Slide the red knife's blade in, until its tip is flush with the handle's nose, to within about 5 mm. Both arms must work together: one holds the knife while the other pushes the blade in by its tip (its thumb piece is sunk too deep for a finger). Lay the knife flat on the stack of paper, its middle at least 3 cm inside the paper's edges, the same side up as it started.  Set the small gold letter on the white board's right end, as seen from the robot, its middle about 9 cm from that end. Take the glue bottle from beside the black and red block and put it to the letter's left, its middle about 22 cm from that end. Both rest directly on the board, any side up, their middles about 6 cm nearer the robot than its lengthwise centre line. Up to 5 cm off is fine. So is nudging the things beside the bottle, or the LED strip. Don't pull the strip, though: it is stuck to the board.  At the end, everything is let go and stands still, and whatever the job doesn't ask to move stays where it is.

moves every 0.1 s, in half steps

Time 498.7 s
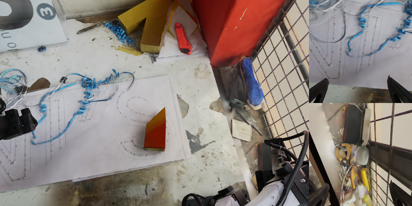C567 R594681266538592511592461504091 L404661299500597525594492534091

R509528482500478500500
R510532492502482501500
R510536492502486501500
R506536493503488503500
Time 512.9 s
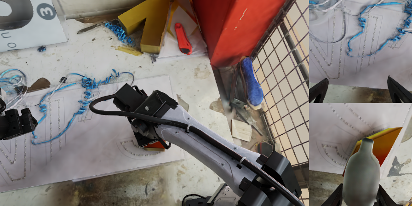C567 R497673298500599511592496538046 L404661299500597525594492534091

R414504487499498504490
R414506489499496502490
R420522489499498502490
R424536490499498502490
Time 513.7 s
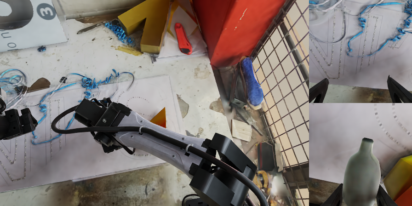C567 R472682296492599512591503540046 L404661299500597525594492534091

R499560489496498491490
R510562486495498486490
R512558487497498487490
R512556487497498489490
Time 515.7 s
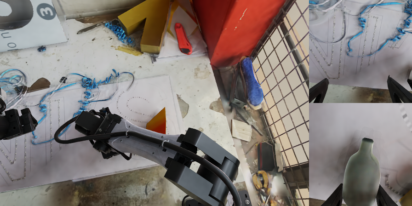C567 R470695294494599510591501541046 L404661299500597525594492534091

R508508500
R508508500
R508508500
R508506500
R508506500
R508506500
R508506500
R506506502
R506506500
R502504501499502496533
R498500499499502496533
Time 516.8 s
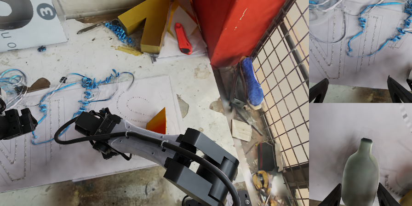C567 R471697294497599510591499542064 L404661299500597525594492534091

R496498501499502498525
R487480503
R482436504505500514500
R483398502507500519500
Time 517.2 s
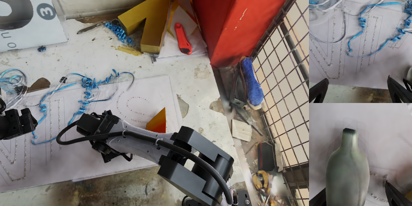C567 R474698293502600508591495542078 L404661299500597525594492534091

R477362502514500526500
R465334507517500536500
R459362512516502533500
R466368510514502531500
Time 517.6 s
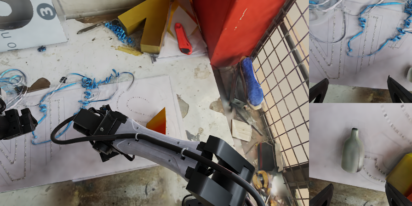C567 R474683292496599512591499542078 L404661299500597525594492534091

R476366504513502528500
R474380503514502526500
R469400508513502528500
R475430508509504521500
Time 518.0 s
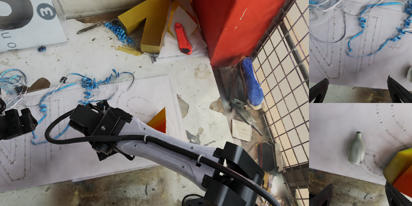C567 R473675292492599514590502543078 L404661299500597525594492534091

R480444505505504518500
R480444505507504519500
R479442507507504519500
R484450504506502516500
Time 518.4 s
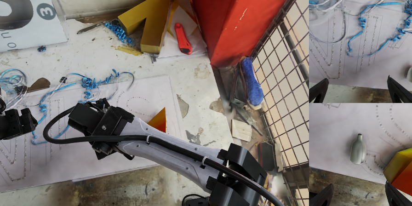C567 R472671293488598516591504542078 L404661299500597525594492534091

R489466501503502511500
R496486499
hold
hold
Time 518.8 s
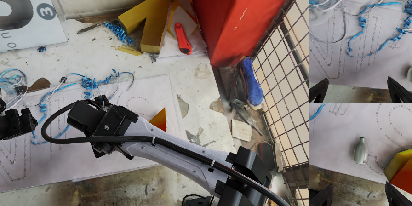C567 R471668293485597518591507541078 L404661299500597525594492534091

hold
hold
hold
hold
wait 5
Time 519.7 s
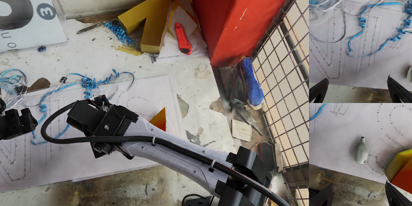C567 R471667293485597517591507541078 L404661299500597525594492534091

hold
hold
hold
hold
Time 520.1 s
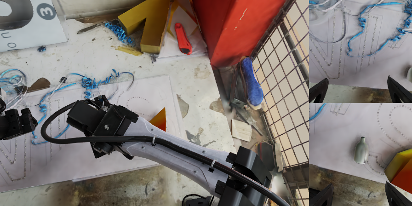C567 R471667293485597517591507541078 L404661299500597525594492534091

hold
hold
hold
hold
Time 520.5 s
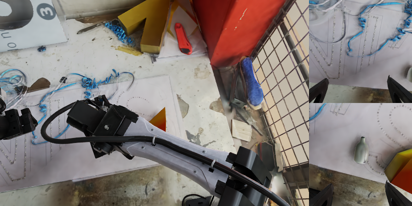C567 R471667293485597517591507541078 L404661299500597525594492534091

done
